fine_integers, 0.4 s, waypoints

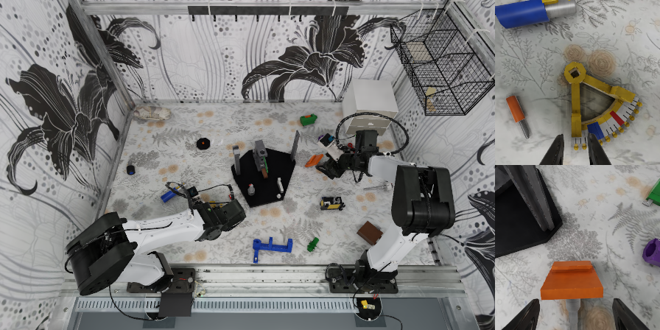R 400 -237 59, 48 51 -72, 75 -66 3, 68. L 182 190 52, 46 27 -84, 49 -87 -1, 21. Camera -125 39 903, 52 1 -86, 0 -100 -1
39952,-23712,5926,-24305,-11136,-10032,6850,18223,19048,5203,-27900,-7231,-8068,2093

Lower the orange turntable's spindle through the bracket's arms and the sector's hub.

40232,-22965,5981,-23744,-11162,-10089,6928,18203,19082,5130,-27991,-7197,-8016,2158
